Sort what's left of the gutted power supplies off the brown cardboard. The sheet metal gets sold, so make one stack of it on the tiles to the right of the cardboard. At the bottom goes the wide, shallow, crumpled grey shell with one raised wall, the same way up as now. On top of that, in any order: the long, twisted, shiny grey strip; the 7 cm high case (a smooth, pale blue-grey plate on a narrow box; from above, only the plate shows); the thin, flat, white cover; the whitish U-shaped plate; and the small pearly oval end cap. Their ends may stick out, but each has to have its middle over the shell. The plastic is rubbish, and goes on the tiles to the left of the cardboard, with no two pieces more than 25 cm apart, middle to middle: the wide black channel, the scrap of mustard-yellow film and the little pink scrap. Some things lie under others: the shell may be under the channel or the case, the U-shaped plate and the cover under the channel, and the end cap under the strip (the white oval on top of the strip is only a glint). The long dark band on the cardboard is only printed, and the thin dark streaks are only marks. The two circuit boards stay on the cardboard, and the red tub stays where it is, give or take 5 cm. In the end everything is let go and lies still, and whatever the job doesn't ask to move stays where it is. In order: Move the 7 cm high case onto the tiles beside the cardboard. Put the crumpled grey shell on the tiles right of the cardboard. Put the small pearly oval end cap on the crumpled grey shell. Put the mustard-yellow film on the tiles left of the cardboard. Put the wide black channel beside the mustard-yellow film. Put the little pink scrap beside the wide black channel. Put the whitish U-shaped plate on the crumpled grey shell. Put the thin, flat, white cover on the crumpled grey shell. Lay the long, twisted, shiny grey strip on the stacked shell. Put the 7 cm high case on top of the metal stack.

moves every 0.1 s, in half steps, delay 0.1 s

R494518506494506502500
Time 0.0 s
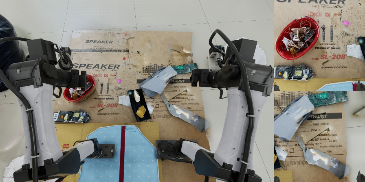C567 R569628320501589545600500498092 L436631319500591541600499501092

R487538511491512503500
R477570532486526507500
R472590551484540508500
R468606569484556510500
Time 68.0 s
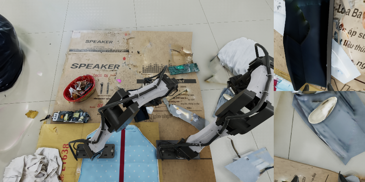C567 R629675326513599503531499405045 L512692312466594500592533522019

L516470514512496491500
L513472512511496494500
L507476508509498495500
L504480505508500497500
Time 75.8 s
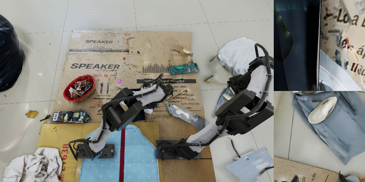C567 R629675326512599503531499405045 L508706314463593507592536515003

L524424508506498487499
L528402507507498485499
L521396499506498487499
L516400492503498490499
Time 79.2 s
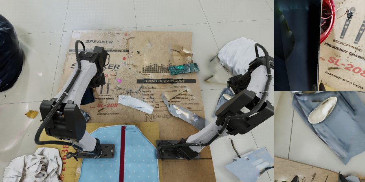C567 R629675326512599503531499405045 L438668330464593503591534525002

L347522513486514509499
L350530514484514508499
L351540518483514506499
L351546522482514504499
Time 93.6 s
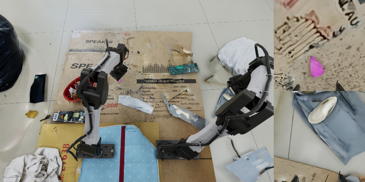C567 R629675325512599502531498405045 L472701361496600503561501579040

L502548493490500497500
L501554496493500498500
L500556494491500499500
L498552488489500500500
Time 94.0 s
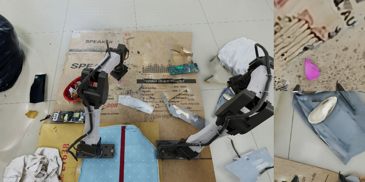C567 R629675325512599502531498405045 L473703362497600504561498579040

L497546486489500500500
L497540486489500500500
L496538484487500500500
L496538484489500500500
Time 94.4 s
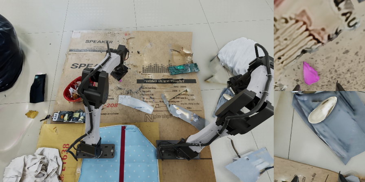C567 R629675325512599502531498405045 L473705362497600504561498579040

L497538486489500500500
L497532486489500500500
L497520492494500500500
L499508496
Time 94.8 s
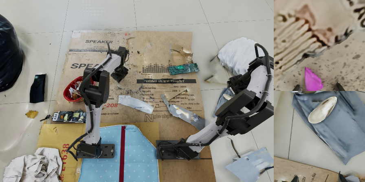C567 R629675325512599502531498405045 L473708361497600501561501579040

L499508496
L497508497
L497508497
L499506496
L499506498
L497506499
L497506499
L499506498
L497506499
L499506498
L495504498
L494500500
L491502499
L489502498
L488506496
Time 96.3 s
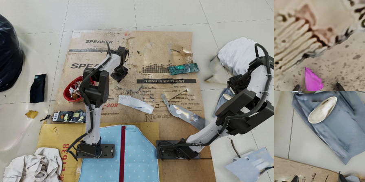C567 R629675325512599502531498405045 L473708361498600500560501580040

L488508496
L487508494497502503494
L488508496497502503494
L488508496497502503488
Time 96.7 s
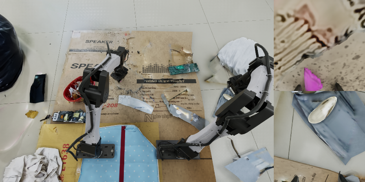C567 R629675325512599502531498405045 L473708361499600501560500580036

L486508497499502504490
L488508496499502504488
L487510492498502505489
L486508490496500506488
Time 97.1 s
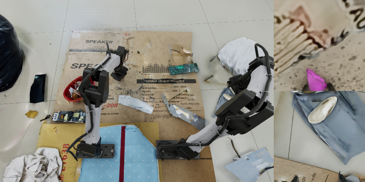C567 R629675325512599502531498405045 L474708362500600501561499580021

L486508490496500506489
L487508492498500505494
L487508492498500505494
L488486496501500504494
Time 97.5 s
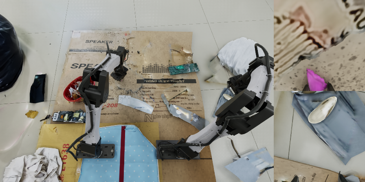C567 R629675325512599502531498405045 L474708362500600501561499579020

L488464502508500504504
L491430510517500500500
L494394519525500499500
L499378528531500497500
L509364537536502493500
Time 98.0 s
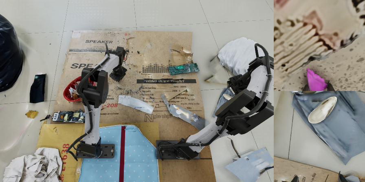C567 R629675325512599502531498405045 L471707361498600502560499580020

L511382530530502494500
L510408522523502494500
L509428520519502495500
L509430518518502496500
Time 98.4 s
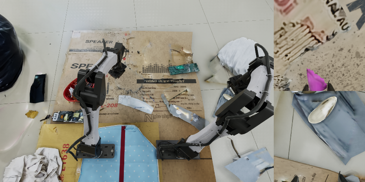C567 R629675325512599502531498405045 L472700363499600508560494580020

L509430518518502496500
L509430520518502496500
L509434518518502496500
L509444518516502496500
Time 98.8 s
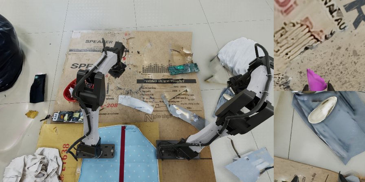C567 R629675325512599502531498405045 L472697363500599510560492580020

L507460512512502498500
L506482506
L505498502
L503502501
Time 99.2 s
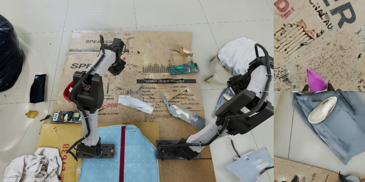C567 R629675325512599502531498405045 L472691365501599516560487579020

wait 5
L479472495504500499500
L458442490510500498500
L420432472511500500500
L382442451505498502500
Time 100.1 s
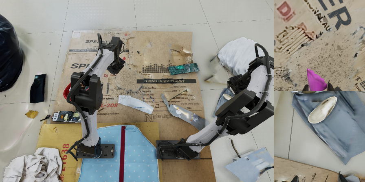C567 R629675325512599502531498405045 L469685365501598519561484578020

L356474437496500506500
L349500429488502509500
L349512423486506509500
L350512420486508509500
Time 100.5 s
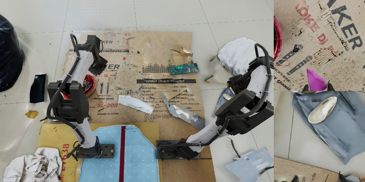C567 R629675325512599502531498405045 L445677358497598522558484580020

L349508418488508509500
L350506420488510509500
L351508418488510509500
L353510417490512508500
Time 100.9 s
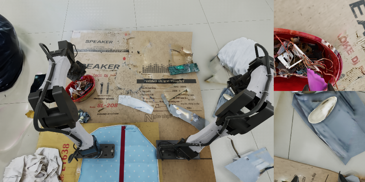C567 R629675325512599502531498405045 L414676346491598519557489582020

L357516416489512506500
L357520418491512505500
L360526425493512505500
L359532434496512506500
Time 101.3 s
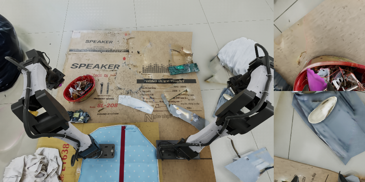C567 R629675325512599502531498405045 L390675334486598517556494582020

L357542441495514504500
L354552444494514502500
L355560446496514501500
L354562449499512503500
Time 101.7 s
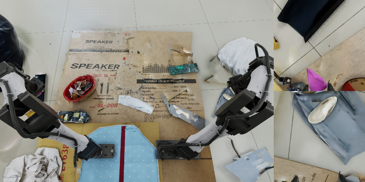C567 R629675325512599502531498405045 L363678323480597515557499582020

L354568451501512502500
L353572453503512501500
L359580457502512499500
L364584460502510499500
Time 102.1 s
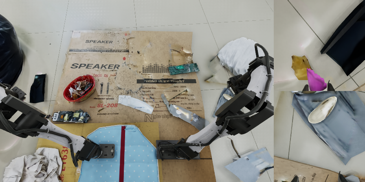C567 R629675325512599502531498405045 L336685313475595516558502582020

L408594469502510493500
L450600473499510485500
L495604485500508481500
L516604496500506483500
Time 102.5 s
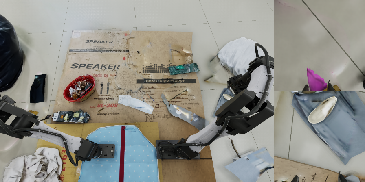C567 R629675325512599502531498405045 L319696306474595515559503580020

L512590504502504489500
L510586505503504490500
L514576503502502489500
L523570500501502485500
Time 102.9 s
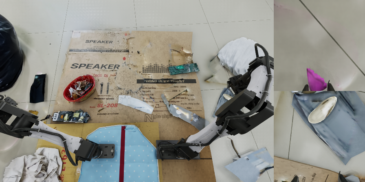C567 R629675325512599502531498405045 L316701307472594517560504580020

L526564497500502483500
L525562497501502485500
L525562497501502485500
L526562497501502485500
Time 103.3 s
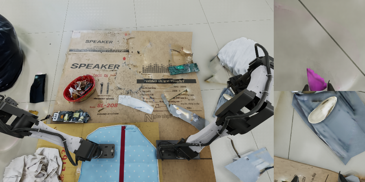C567 R629675325512599502531498405045 L316702307472595517561504579020

L523550498501502485500
L512528498501500491500
L504508499
hold
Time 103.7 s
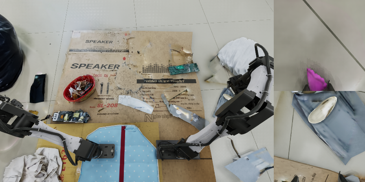C567 R629675325512599502531498405045 L319710307478596517562499579020

hold
hold
R474476499505496496500 L499498498500500500519
R447452496508492493500 L499498498500500500519
